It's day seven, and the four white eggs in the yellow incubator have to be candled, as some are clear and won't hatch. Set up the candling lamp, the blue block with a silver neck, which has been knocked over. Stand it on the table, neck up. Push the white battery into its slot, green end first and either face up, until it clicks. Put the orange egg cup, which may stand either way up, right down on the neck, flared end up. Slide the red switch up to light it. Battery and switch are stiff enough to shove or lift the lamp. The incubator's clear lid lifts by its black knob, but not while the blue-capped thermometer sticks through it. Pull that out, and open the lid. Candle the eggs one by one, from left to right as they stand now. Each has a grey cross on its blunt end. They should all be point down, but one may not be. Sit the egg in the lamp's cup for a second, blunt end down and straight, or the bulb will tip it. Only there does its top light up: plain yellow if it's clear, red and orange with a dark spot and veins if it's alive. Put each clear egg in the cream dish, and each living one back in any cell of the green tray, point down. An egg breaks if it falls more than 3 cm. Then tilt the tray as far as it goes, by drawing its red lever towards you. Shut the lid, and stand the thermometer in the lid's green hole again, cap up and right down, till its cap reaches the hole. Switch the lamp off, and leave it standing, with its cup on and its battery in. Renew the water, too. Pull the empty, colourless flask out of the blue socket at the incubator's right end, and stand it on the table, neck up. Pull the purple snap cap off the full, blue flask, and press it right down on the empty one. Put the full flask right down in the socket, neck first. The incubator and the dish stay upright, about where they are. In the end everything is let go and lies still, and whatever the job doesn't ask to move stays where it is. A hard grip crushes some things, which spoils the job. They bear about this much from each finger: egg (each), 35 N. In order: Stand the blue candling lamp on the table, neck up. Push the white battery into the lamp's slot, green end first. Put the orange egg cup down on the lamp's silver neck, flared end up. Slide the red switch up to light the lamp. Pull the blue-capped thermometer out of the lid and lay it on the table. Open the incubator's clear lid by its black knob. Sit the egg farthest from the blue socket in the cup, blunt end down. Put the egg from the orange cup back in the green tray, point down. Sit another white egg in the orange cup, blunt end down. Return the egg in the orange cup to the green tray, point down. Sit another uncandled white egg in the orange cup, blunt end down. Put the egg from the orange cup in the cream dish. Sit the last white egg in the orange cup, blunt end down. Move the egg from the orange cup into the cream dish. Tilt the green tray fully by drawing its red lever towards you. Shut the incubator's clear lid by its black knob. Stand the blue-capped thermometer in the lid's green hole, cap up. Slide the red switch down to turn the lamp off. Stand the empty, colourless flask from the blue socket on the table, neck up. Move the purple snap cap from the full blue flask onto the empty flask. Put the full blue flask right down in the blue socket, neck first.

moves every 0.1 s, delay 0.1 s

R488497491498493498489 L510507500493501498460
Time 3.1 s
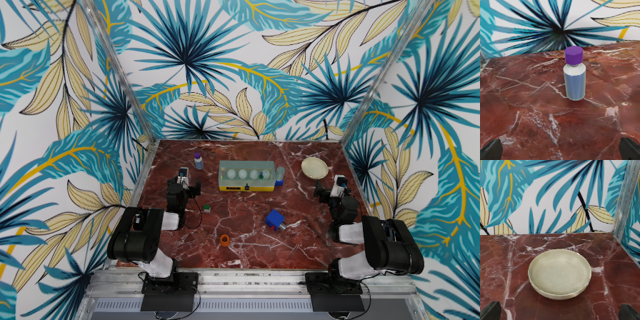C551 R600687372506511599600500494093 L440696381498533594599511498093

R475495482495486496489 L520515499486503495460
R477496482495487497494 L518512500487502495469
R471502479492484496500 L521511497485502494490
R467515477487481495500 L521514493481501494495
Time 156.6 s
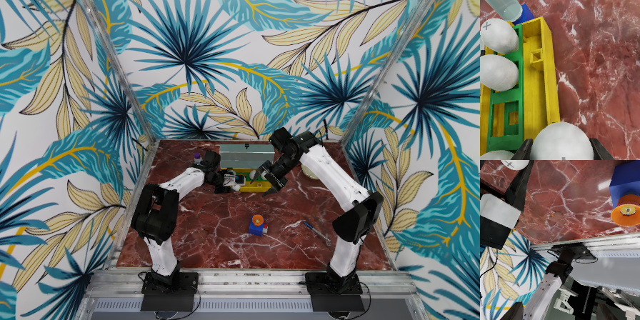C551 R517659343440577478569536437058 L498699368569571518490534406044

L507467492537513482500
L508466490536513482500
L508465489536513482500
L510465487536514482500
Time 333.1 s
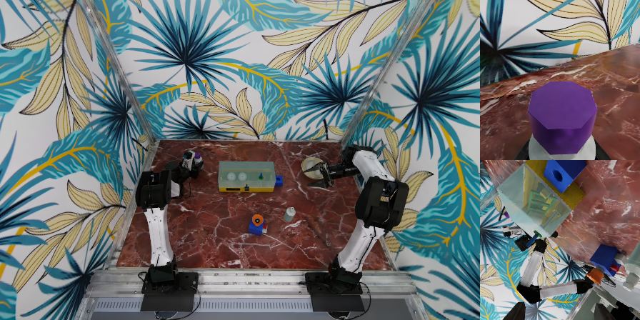C551 R572680369415552508531561427055 L448709418548521585587500450040

L500499500500500500492
L500499500500500500492
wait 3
R491497494507497498495 L501486498
R483495489514493496495 L503473496500502500490
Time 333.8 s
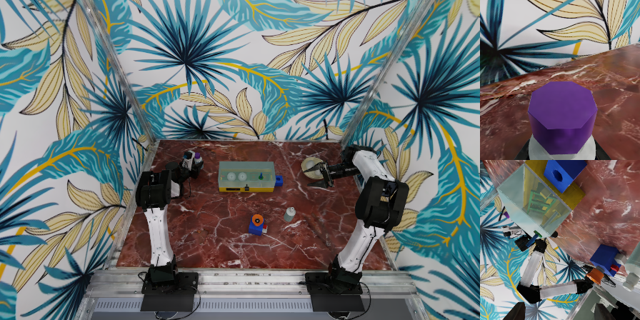C551 R572680369415552508531561427053 L448709418548521585587499451040

R477493485519491495500 L508463489498505501490
R478491486521490494500 L514452482499509502490
R484494492520492495500 L517449480501511503490
R486498494519493495500 L522451476501514504490
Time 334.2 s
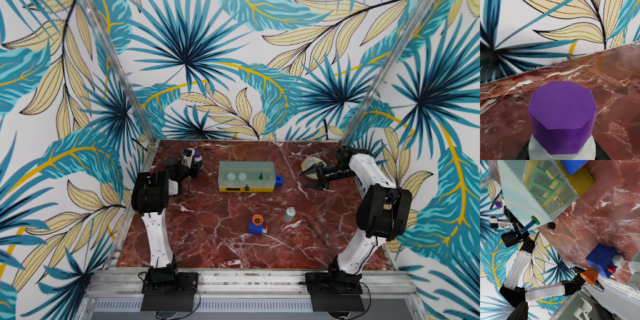C551 R564676363417555508541571442051 L450700414551526582585497448040

R486501494518493495500 L525459471499516504490
R485500493518492495500 L528465466497518504490
R490499497515494496500 L522474473498515503490
R490498497515494496500 L522474471498515503490
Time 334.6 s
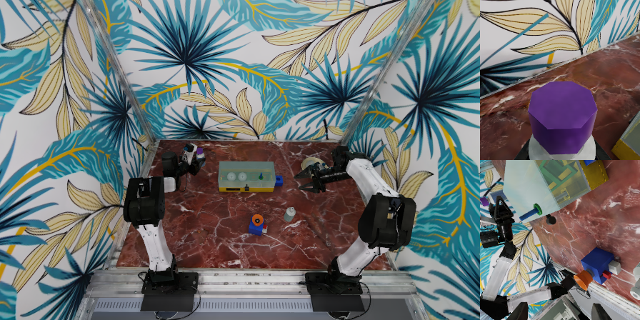C551 R559675360418556510547576456051 L456690408560531574578498438040

R489499496516494496500 L524473469498516503490
R485499493518493495500 L527467465498519504490
R489499496515495496500 L522467473501516503490
R490498497516495496500 L523465472502517502490
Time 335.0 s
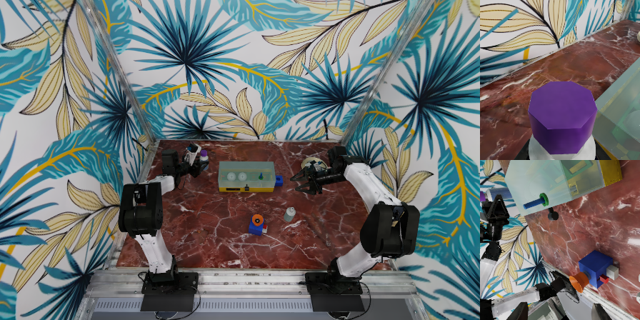C551 R554674357419558512552579468051 L462686399567538563570496428040

R489498497517494496500 L524466470501518502490
R486499495517493496500 L527465466500519502490
R483496494520492495500 L531462463500522501490
R483496495522492495500 L531462460500523501490
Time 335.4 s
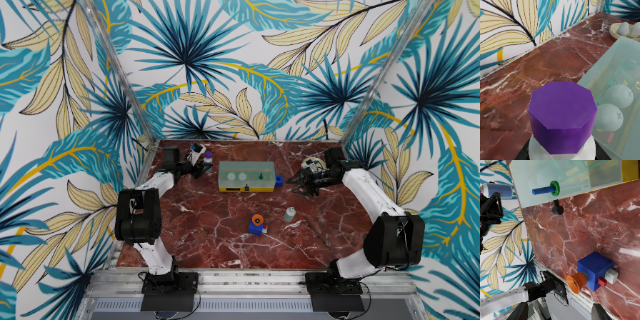C551 R550672354420559514557580482051 L468680392574543552559494420040

R484497496520493495500 L528468461499521500490
R484496496521493495500 L529473458498522500490
R483496497522492495500 L530475455497523499490
R485497498520493495500 L527475460498521498490
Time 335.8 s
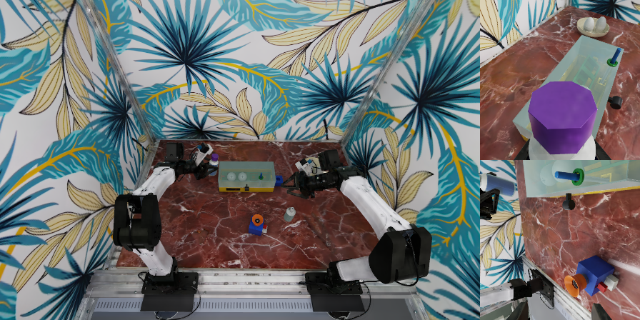C551 R544671350422560516561579501051 L476676382580548535544492411040

R484495498522493495500 L528477457498522497490
R483495498523493495500 L529479455497523497490
R485496499521494496500 L526480459498520496490
R484494499522494496500 L527484458497521495490
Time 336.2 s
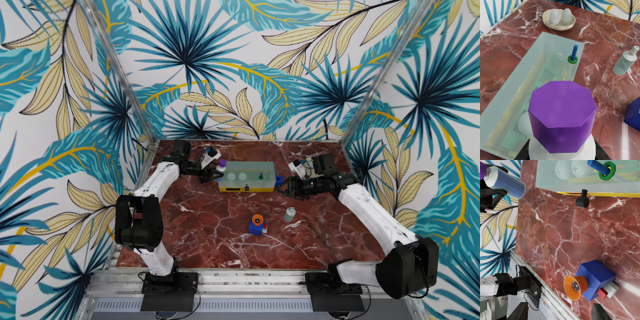C551 R537669346423561519563575519051 L485673372584552517527489404040

R484494500523493496500 L527490457495521495490
R485495500521494496500 L524491462495519495490
R484494500522494496500 L526495461493520494490
R483493500523494496500 L526500460491520494490
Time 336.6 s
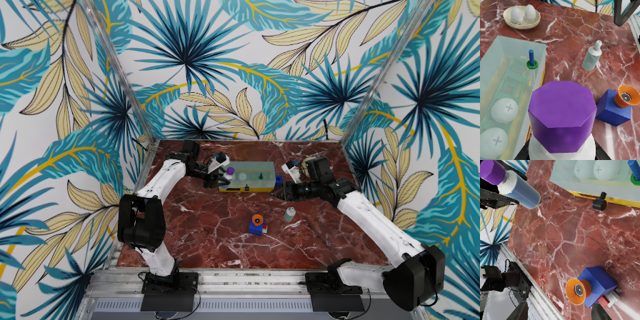C551 R532667343424561522564568536051 L492673362585553500510485402040

R484494501521494496500 L523500464491518494490
R483493501522494496500 L525501463491518493490
R483492502523494496500 L525501462491519493490
R484493501521495497500 L523500465491517493490
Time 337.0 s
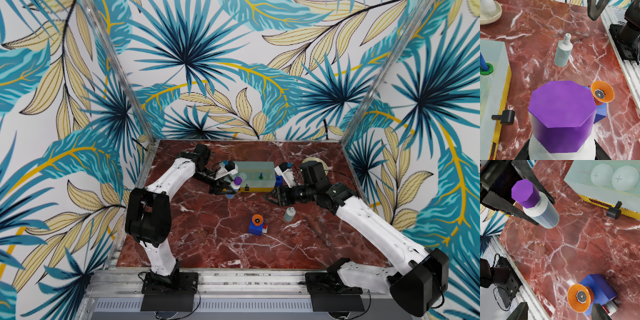C551 R526666340424561525563557552051 L499678352582554481492479403040

R483492502522495498500 L524502464490517493490
R482493503522495498500 L524504464489516493490
R482493503521495498500 L523503466488515493490
R484496508516498499500 L516498476490510493490
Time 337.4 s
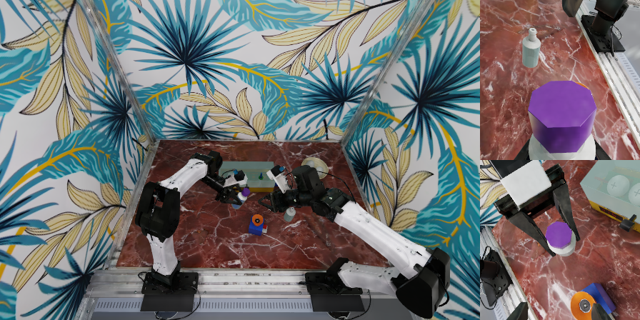C551 R521665337425560527560546566051 L506683342576553463474473407040

R487499512512500500500 L508491486492504493490
R484505516509502501500 L503486493494500492490
R482510517507502501500 L502485496494499492490
R482511516505501502500 L502485496494499493490
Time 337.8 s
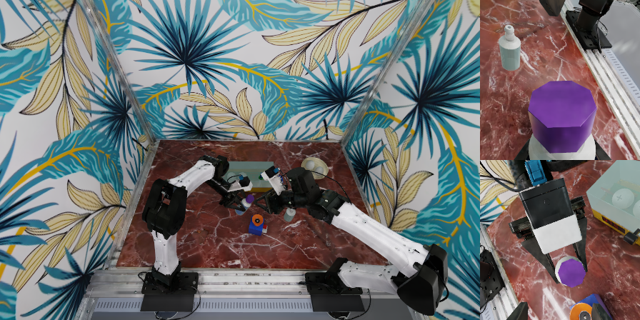C551 R517666338425559530560540569051 L508685339574552458469472409040

R484508515505502502500 L502485496494499493490
R486504514505502503500 L502487497494498494490
R486503512505502503500 L502490498495498495490
R488504512504502503500 L501493499497499497490
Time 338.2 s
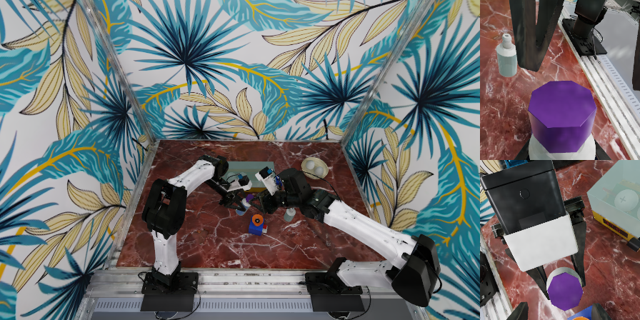C551 R513669340425559531560539570051 L508682338577547456468469410040

R488504512503502503500 L501496499
R489505511503502503500
R489505511503502503500
R491502509503502503500
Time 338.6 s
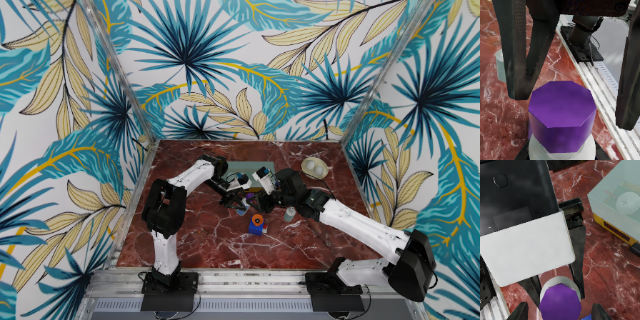C551 R511670341425559531560539570051 L509681338578544456468468411040

R493501508503502503500
R495500507503502503500
R496500507503502503500
R496501507502502502500
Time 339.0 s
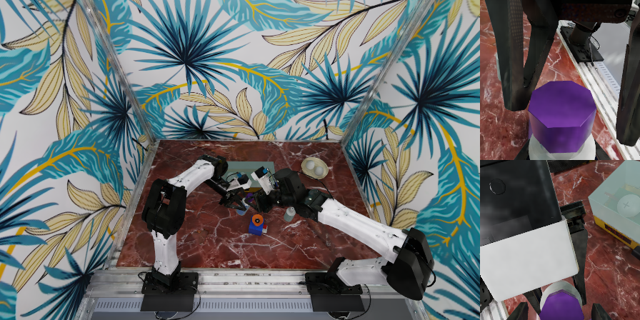C551 R510670342425558531560539570051 L509681338578544456468468411040

R496501507502502502500
R496501506
R497500504
R499499502
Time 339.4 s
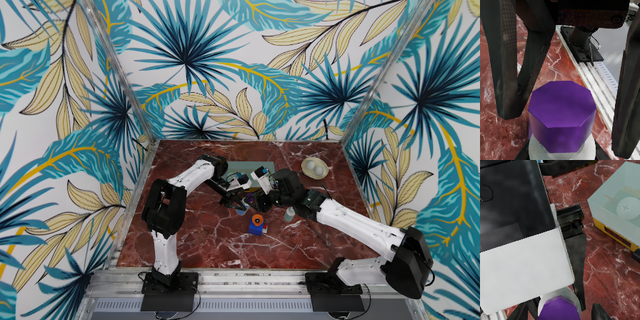C551 R509671343425557533560539570051 L509681338578544456468468411040

R499498502
hold
hold
hold
